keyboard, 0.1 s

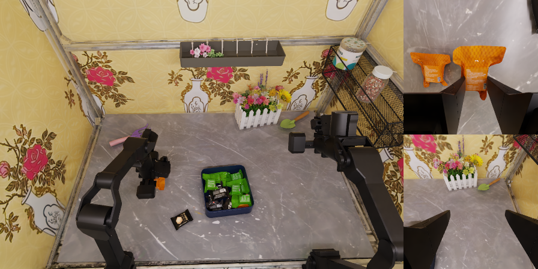R 346 608 477, -1 64 77, 100 0 2, 85. L -207 828 433, 1 100 1, 4 1 -100, 29. Camera 898, -1 78 63, 100 1 0

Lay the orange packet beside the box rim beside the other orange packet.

L> d1 f12 x1
